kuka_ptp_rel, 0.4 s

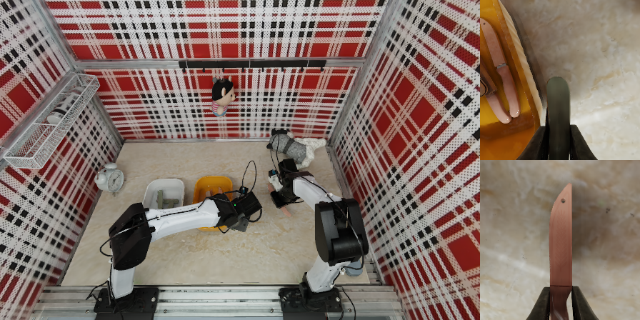R joints 9 97 62 -40 -3 -14, 345 -236 68, 24 11 -96, 41 -91 -1, 21. L joints -62 115 88 -48 -18 -39, 256 -57 92, 39 -8 -92, -34 -94 -6, 21. Camera -120 -73 902, 64 0 -77, 0 -100 0

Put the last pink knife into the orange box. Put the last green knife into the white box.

R: PTP_REL {A1 8.09, A2 1.67, A3 3.94, A4 -2.56, A5 3.75, A6 10.61}
R: GRIP(7.2)
L: PTP_REL {A1 5.03, A2 -8.23, A3 -9.65, A4 2.46, A5 1.15, A6 3.74}
L: GRIP(8.0)
